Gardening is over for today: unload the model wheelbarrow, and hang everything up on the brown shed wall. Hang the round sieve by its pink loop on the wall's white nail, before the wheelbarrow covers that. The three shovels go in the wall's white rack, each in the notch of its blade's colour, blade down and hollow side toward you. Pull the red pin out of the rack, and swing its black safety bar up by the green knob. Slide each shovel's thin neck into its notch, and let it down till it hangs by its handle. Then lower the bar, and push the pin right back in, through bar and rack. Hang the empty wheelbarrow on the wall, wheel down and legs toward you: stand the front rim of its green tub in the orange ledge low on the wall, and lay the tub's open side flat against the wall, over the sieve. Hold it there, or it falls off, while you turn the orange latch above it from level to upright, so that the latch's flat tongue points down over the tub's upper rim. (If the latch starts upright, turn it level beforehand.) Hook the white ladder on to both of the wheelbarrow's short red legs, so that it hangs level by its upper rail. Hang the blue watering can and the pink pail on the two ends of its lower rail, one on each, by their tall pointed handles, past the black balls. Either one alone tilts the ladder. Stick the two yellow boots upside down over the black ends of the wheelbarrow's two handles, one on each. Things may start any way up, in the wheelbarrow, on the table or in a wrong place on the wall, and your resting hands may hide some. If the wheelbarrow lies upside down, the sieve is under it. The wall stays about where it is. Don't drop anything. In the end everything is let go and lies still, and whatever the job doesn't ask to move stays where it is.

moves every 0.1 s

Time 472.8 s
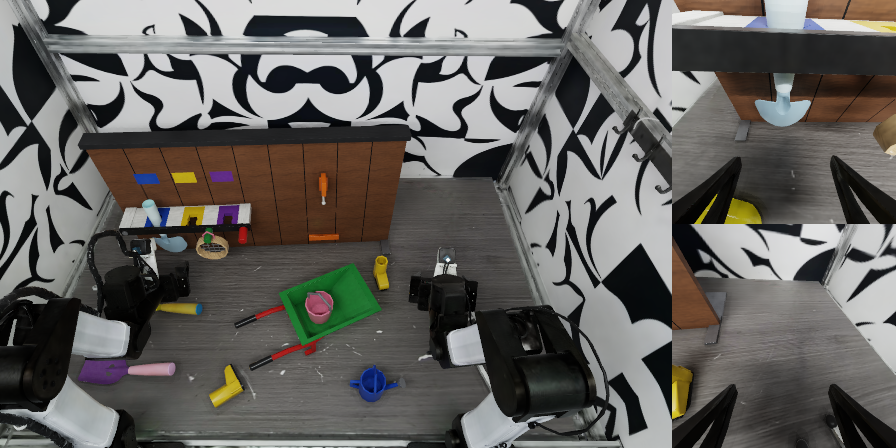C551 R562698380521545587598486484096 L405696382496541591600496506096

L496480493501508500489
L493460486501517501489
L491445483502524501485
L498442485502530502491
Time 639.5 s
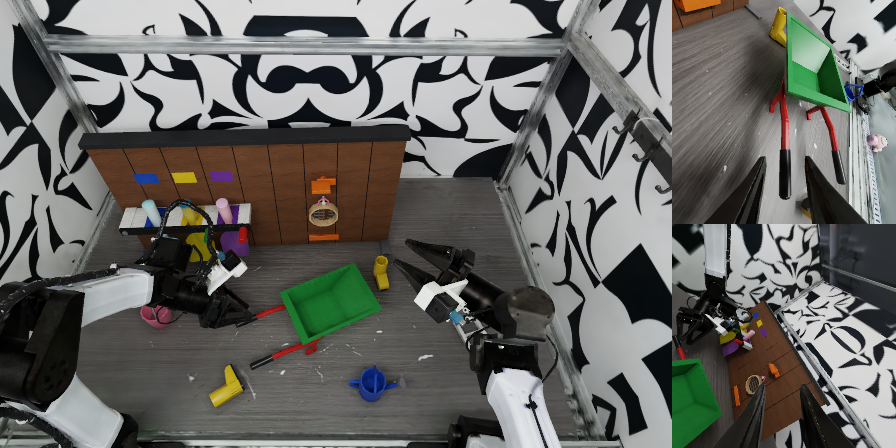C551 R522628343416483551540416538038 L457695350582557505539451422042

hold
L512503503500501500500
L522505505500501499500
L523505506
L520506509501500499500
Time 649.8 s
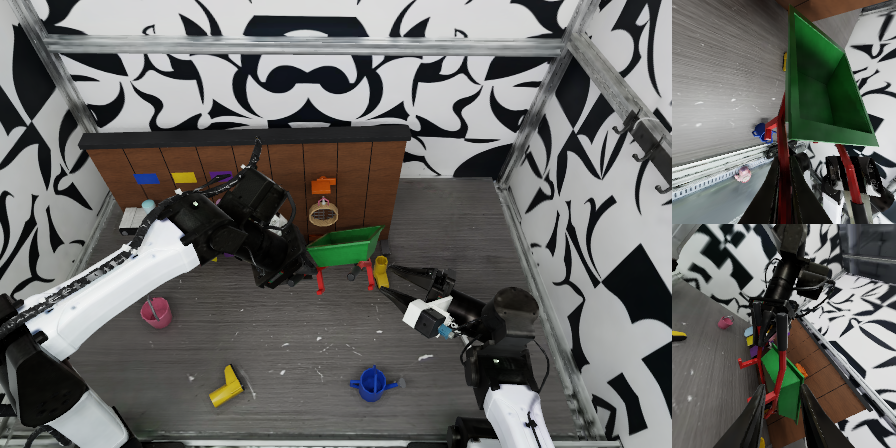C551 R517639338411494545532422554038 L492652350560579513574439529012

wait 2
L501502499
hold
R490500506501499500500
R482500510
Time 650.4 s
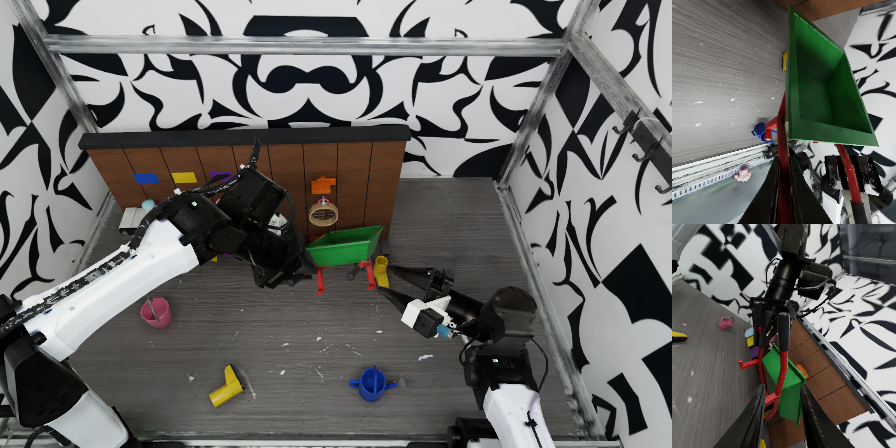C551 R515639338410494543531422555038 L492652350560579513574439529012

R482500512
R486498515503502501500
R489496514504503501500
R489495512504502500500
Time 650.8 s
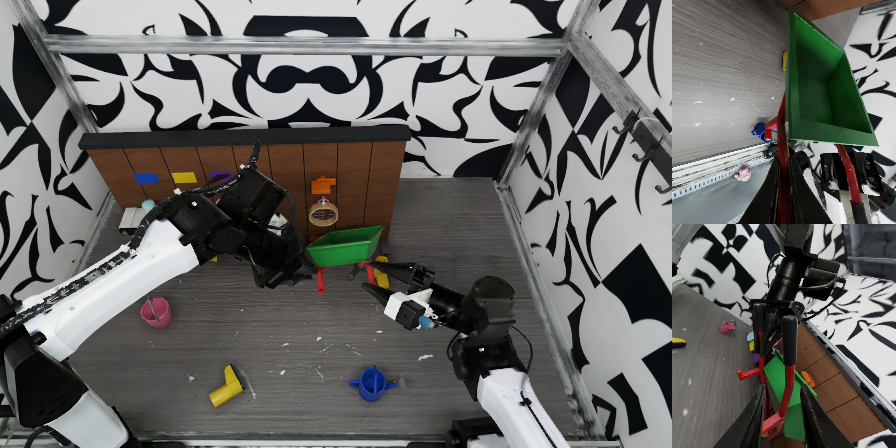C551 R509640341409494541531424557038 L492652349560579513574439529012

R491494510504503500500
R493494509504503500500
R494496507504502500500
R494497508503502500500
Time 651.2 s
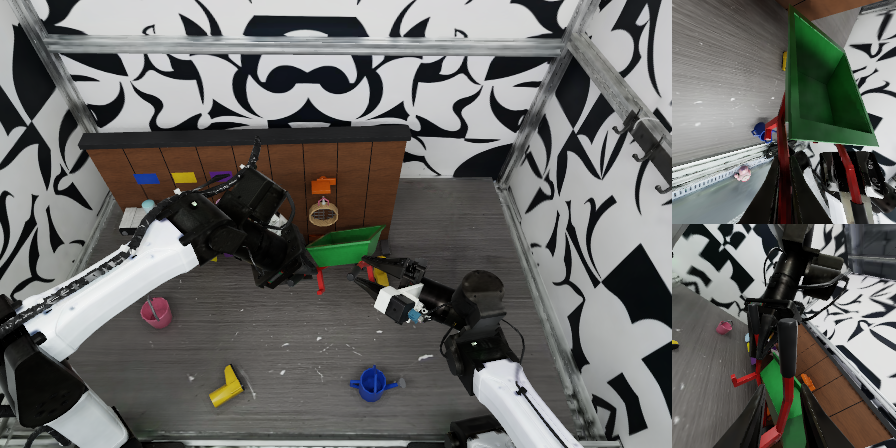C551 R506640343409494542531423556038 L492652349560579513574439529012

R494497507503502500500
R493496506503501500500
R495495505504501500500
R498496504503501500500
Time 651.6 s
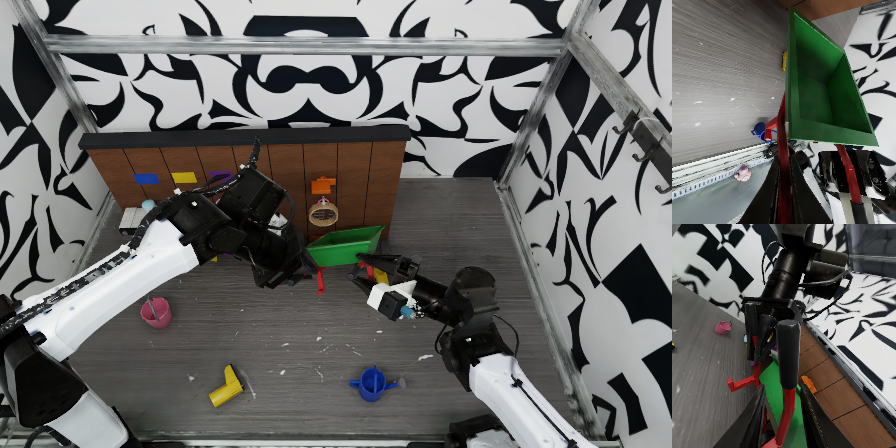C551 R504640344410494542531423556038 L492652349560579513574439529012

R500497503503501500500
R500497502503501500500
R500497502503501500500
R500497501
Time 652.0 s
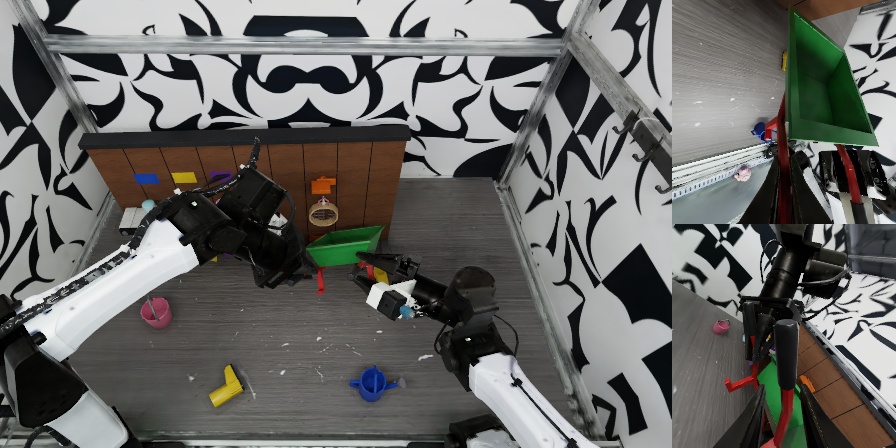C551 R504640345410494543532423555038 L492652350560579513574439529012

R500498501
hold
R500499500501500500462
R500499500500500500462
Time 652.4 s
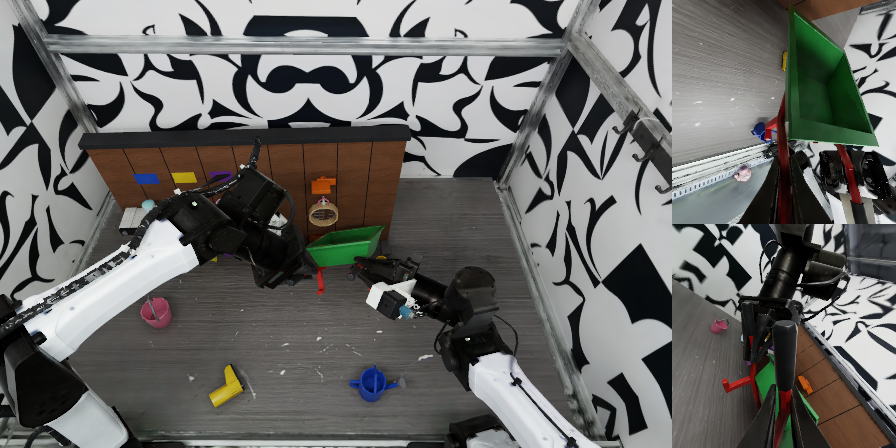C551 R504639345410493543532422553014 L492652350560579513574439529012

R500499500500500500484
R500500499500499500489
R500500499500499500489
R500500499500499500489
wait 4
L500501500500499501518
L500501500500499501518
